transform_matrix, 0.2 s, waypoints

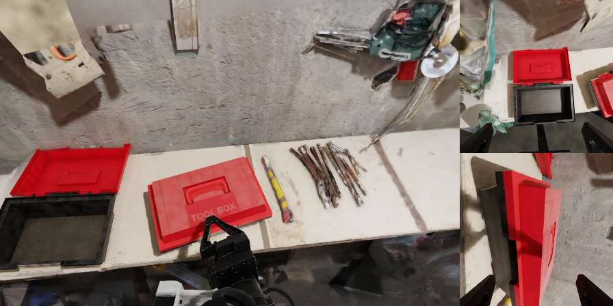R 205 3 104, 86 33 -38, 36 14 92, 84. L 277 347 300, 47 -2 -88, -2 -100 2, 95. Camera 60 -13 555, 58 -1 -81, -2 -100 1
right matrix: -0.358 0.357 0.863 0.205 0.934 0.136 0.331 0.003 0.000 0.924 -0.382 0.104; gripper: 0.084
left matrix: 0.884 -0.016 0.468 0.277 -0.007 -1.000 -0.022 0.347 0.468 0.016 -0.884 0.300; gripper: 0.095

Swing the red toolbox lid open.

right matrix: -0.380 0.331 0.863 0.207 0.925 0.134 0.356 0.013 0.002 0.934 -0.357 0.101
